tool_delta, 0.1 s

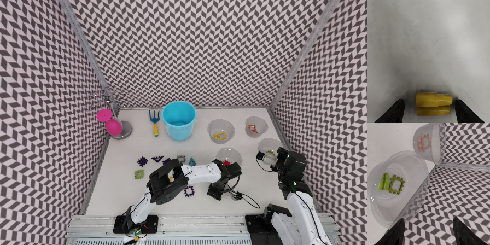R 466 734 382, 30 48 83, 15 -88 45, 63. L 166 879 246, 12 99 -6, -50 0 -87, 67. Camera 892, -1 78 63, 100 1 0

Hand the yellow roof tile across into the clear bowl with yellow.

R500500500500500500501 L500503503499500500501
